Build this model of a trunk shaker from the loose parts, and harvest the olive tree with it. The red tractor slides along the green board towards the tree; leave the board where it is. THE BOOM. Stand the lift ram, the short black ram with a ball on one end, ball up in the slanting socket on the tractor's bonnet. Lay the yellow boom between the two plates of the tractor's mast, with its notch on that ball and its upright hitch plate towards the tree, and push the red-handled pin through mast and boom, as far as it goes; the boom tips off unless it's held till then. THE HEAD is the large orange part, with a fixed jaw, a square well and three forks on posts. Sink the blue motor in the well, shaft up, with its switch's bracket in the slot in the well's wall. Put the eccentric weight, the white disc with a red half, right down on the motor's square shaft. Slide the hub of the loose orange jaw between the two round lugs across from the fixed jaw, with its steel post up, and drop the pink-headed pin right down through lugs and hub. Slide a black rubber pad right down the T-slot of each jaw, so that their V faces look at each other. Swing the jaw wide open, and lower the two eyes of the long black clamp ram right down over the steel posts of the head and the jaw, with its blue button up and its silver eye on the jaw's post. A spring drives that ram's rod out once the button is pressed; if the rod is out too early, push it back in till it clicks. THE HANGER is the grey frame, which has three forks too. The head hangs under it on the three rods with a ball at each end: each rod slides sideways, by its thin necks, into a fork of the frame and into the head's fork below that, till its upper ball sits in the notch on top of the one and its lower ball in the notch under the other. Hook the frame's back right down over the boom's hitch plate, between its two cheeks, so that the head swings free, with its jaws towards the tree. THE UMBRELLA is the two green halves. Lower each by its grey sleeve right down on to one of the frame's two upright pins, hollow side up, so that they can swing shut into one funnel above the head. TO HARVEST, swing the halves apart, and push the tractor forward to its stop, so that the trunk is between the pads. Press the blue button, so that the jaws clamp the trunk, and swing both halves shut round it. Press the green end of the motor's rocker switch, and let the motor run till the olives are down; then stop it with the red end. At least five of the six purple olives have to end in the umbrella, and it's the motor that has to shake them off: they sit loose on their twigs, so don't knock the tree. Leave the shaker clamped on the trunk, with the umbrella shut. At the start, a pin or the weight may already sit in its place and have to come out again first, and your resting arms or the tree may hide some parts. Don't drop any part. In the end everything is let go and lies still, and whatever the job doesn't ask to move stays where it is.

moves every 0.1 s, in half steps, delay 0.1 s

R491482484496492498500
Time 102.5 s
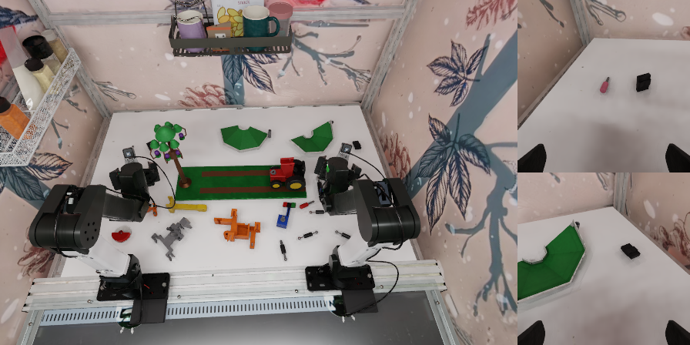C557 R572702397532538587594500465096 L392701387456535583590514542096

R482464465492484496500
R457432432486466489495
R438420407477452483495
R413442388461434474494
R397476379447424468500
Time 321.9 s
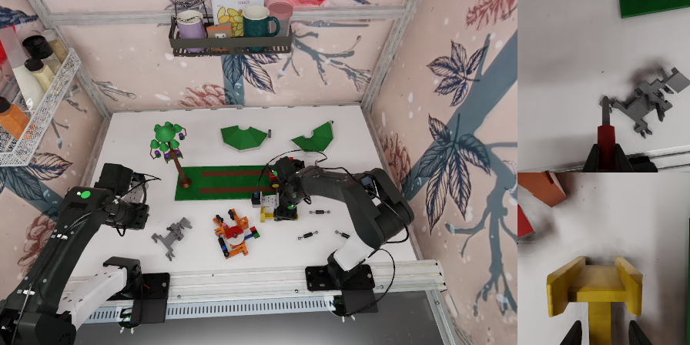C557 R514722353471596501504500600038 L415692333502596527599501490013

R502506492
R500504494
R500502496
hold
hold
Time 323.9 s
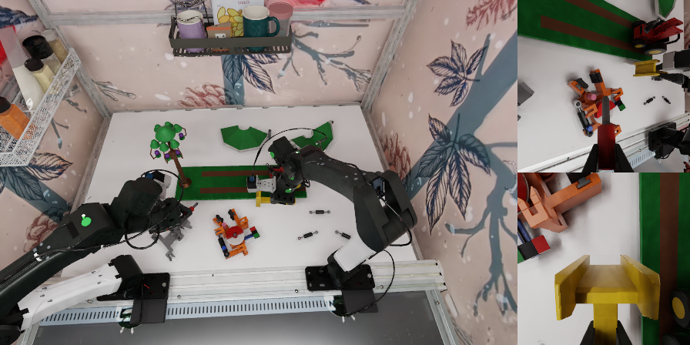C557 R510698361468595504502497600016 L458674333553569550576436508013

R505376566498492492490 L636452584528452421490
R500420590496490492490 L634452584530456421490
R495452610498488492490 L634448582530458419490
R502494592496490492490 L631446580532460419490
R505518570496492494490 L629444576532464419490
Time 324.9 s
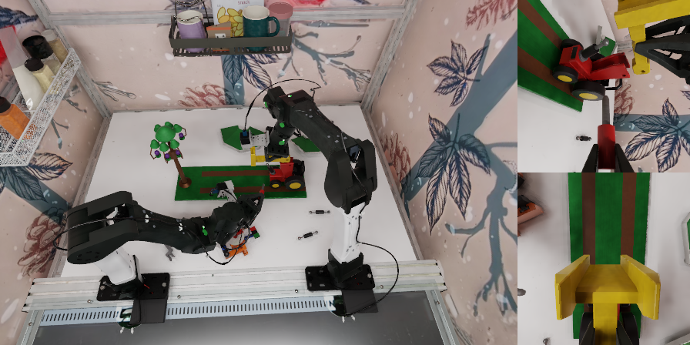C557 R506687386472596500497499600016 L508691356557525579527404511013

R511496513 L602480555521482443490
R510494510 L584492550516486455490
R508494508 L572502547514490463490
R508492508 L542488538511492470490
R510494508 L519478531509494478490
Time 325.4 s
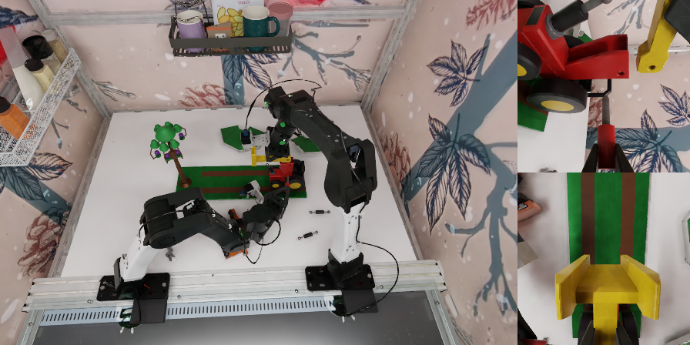C557 R507688387473596500497499600016 L526697365555508583507400505013

R508494508 L501470524507494484490
R506494508 L497470528505496486490
R502494504 L499474522505496488490
R500496502 L501478516505498488490
L504480508504498490490
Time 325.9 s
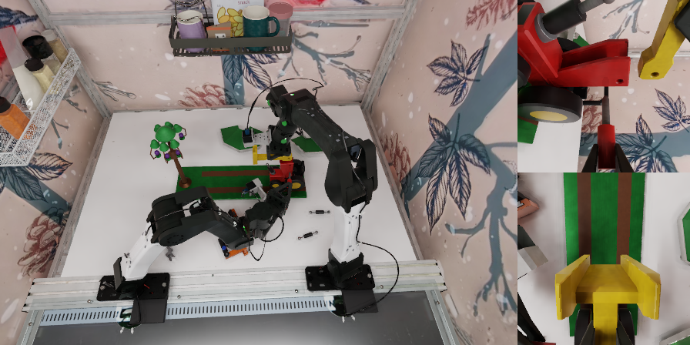C557 R508687388472596501497498600016 L525696368553506584504400504013

L506480506504500490490
L504482508504500490490
L506482506504500490490
L504486506504498492490
L502494504
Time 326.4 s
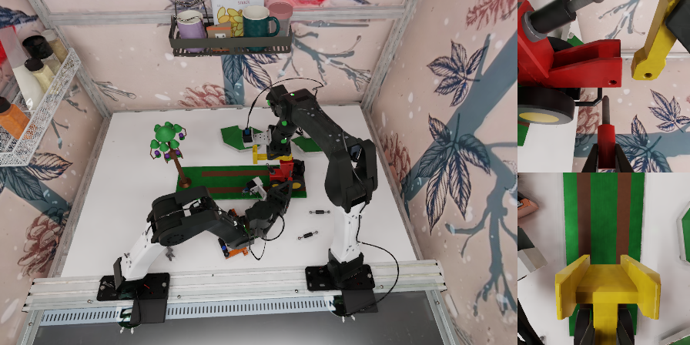C557 R508687388472596501497498600016 L526693368553502584500400502013

hold
hold
hold
hold
R500502502498500500490
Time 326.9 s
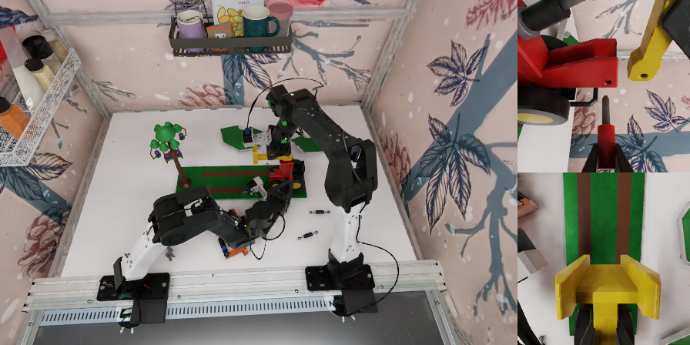C557 R508687388473596501497498600016 L526693369553501585499400502013

R502504502
R502508502496502500490
R504512502
R504514502494502498490
R502514502
R502510500
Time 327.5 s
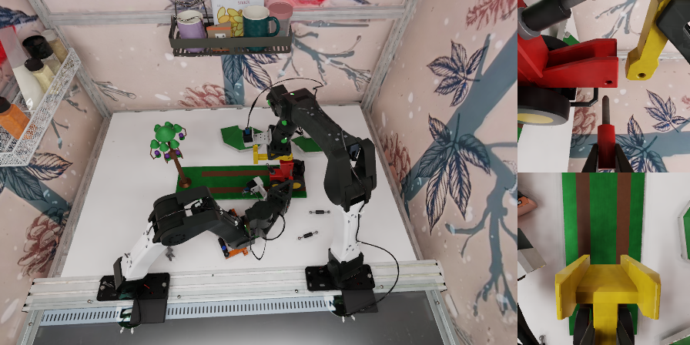C557 R508688388473596500497499600016 L526693369553501585499400502013

R502506500
R502504500
R502504500
R502504500
R502504500
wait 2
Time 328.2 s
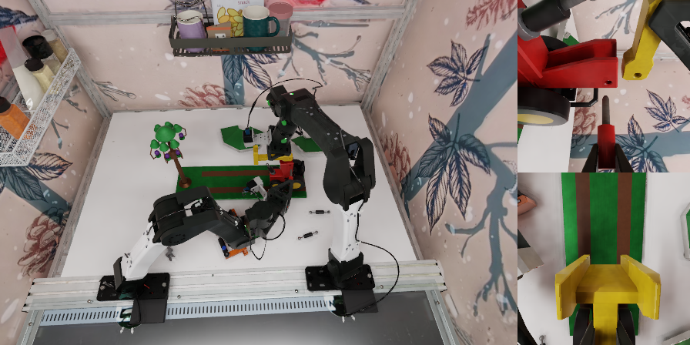C557 R508689389474596499498500600016 L526693369553501585500400502013

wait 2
R498504498
R498506498
R500508498498500500490
R500510498
R500514498496500498490
R500514498
R500514498
R500512498496500500490
R500512498
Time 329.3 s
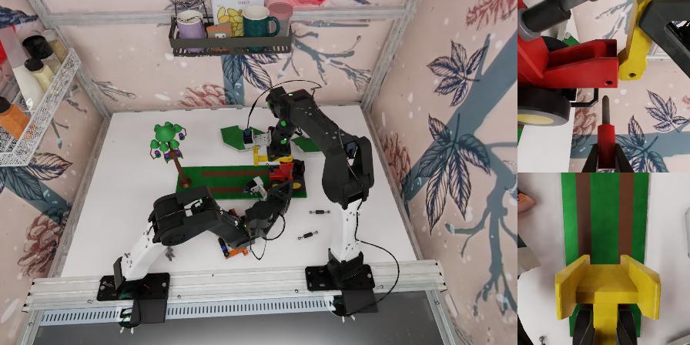C557 R509690389474597498498501600016 L526693369553501585500400502013

R500514498496500498490
R500514498
R500512498496500500490
R500508498
R500506498
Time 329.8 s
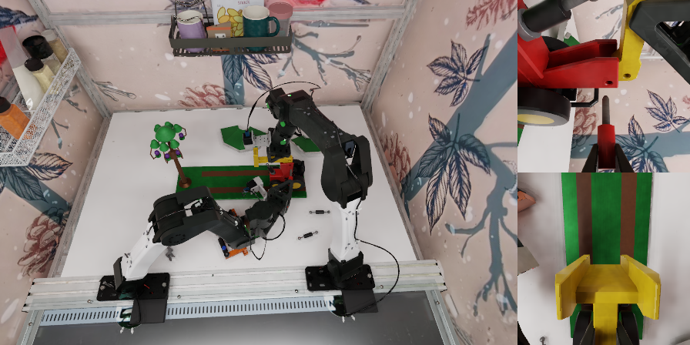C557 R509692389475597496498503600016 L526693369553501585500400502013

R500506498
R500504498
R500504498
R500504498
R498504498
R498504498
R498504498
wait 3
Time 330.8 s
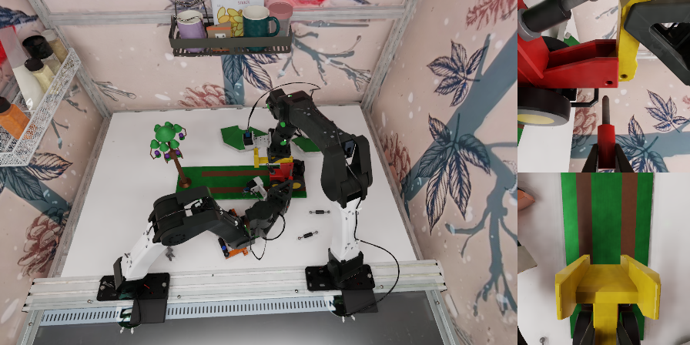C557 R509692389475597496498504600016 L526693369553501585500400502013

hold
R498504500
R498510500502500502490
R500514500504500502490
R500514500506500504490
R502514498506502504490
R502512500506502504490
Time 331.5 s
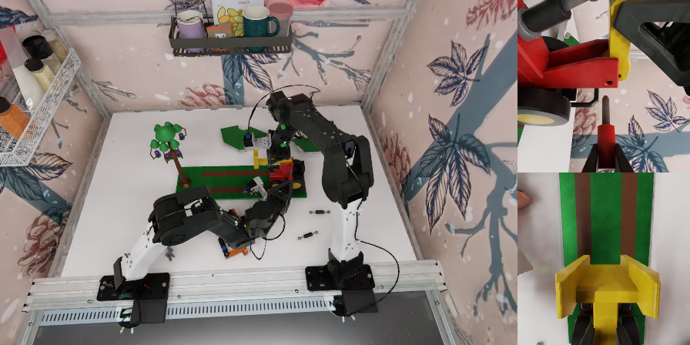C557 R509695388474596497497502600016 L526693369553501585500400502013

R504506500
R506500500
R506500500
R506500498
R506500496
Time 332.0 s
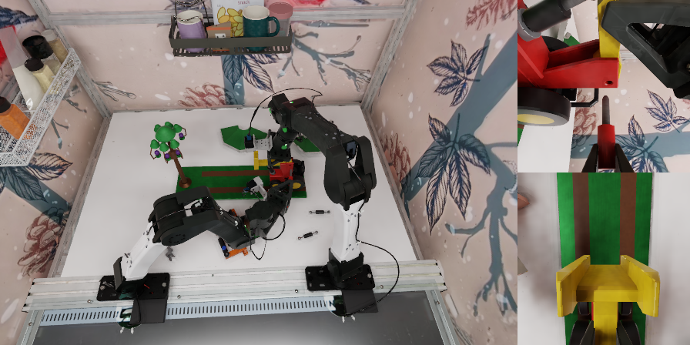C557 R509696389471596498498501600016 L526693369553501585500400502013

R506500496
R506500496
R506500498
R506500498
R506500500
R506500500
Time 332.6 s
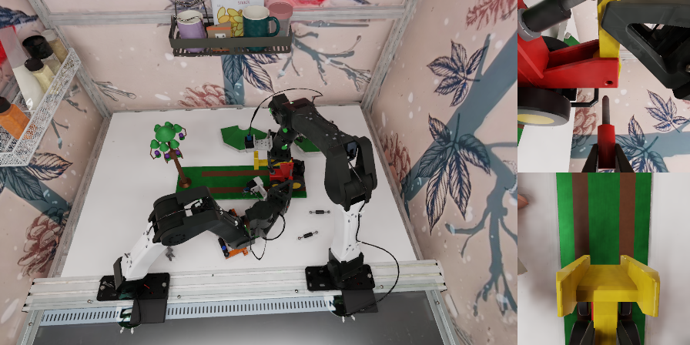C557 R509696389471596499498500600016 L526693369553501585500400502013

R504500500
R504500500
R504500500
R504500500
hold
R504500498
R506500498500500496490
R506500498
R508500498
R508498500
R508500498
R508500498
R508498498
R508500498
R508500498
R508500498
R506500498
R504500498
R504500498
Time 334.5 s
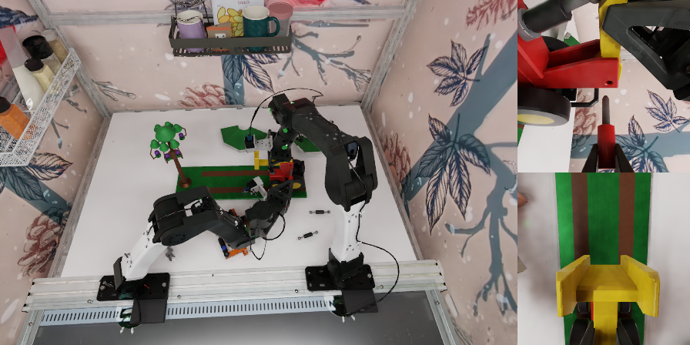C557 R509696389472596500498500600016 L526693369553501585500400502013

R504500498
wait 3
L498498504
L498498508
L497496512500498498490
L497496514
L499496512
L497498512500498498490
L500500508
L500502504
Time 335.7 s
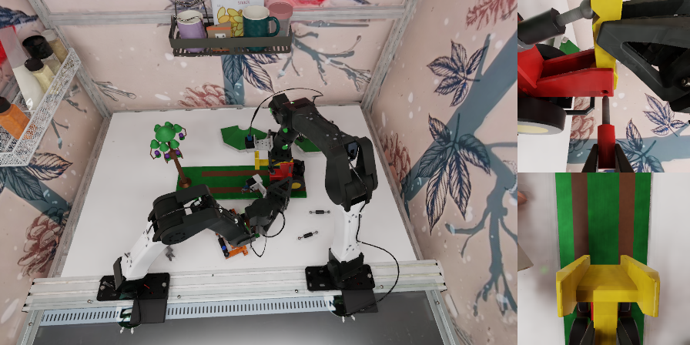C557 R509696389472596500498499600016 L526692371552500586499400501013

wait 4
L500502504
L500502506
L500500508
L502500508
L502498506
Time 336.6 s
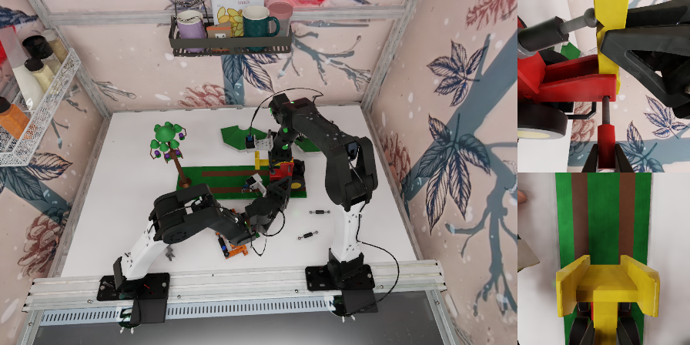C557 R510695389472596500498500600016 L526693372551500586499400501013

L502500506
L500500508500498498490
L499500512
L499500512
L497500512
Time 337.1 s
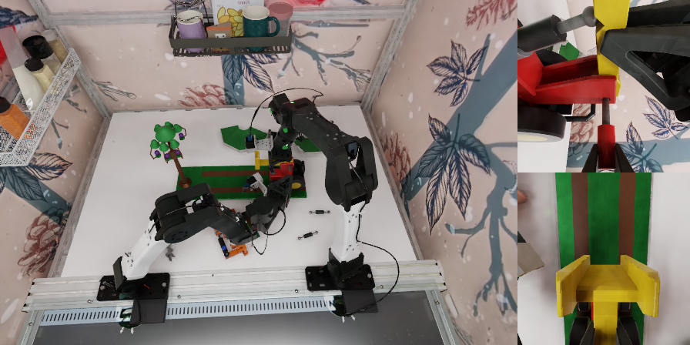C557 R510695389472596500498500600016 L526693373551500586498400501013

L497500512
L497500512500496498490
L498500510
L498500508
L496502508
